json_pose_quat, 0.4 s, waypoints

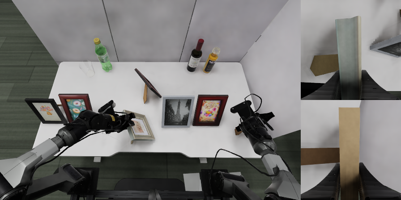R 252 -454 163, 38 -52 -76, 27 -73 63, 18. L 217 99 162, 21 -44 -87, 36 -79 49, 21. Camera 3 -5 848, 44 2 -90, 3 -100 -1
{"right": {"position": [0.252, -0.454, 0.163], "rotation": [0.314, 0.918, 0.197, 0.142], "gripper": 0.018}, "left": {"position": [0.217, 0.099, 0.162], "rotation": [0.247, 0.945, 0.205, 0.056], "gripper": 0.021}}

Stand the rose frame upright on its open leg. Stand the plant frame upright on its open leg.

{"right": {"position": [0.246, -0.460, 0.148], "rotation": [0.310, 0.922, 0.195, 0.122], "gripper": 0.000}, "left": {"position": [0.216, 0.099, 0.160], "rotation": [0.244, 0.946, 0.206, 0.052], "gripper": 0.000}}
